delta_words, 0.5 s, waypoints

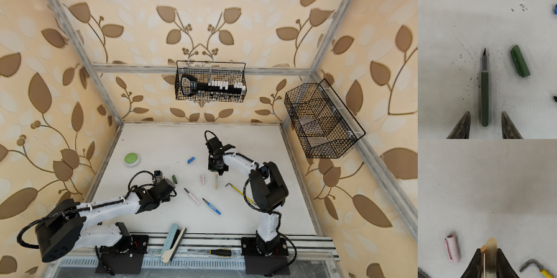R 46 834 475, -9 96 25, 99 10 -3, 17. L -231 852 355, -6 81 58, 99 -1 12, 37. Camera 902, 1 77 63, 100 -1 0

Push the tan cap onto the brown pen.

R right 15 down 49 near 13 tipnear 3 ccw 1 tipright 5 close 17 L left 3 down 7 near 4 tipnear 1 ccw 1 tipleft 1 close 1
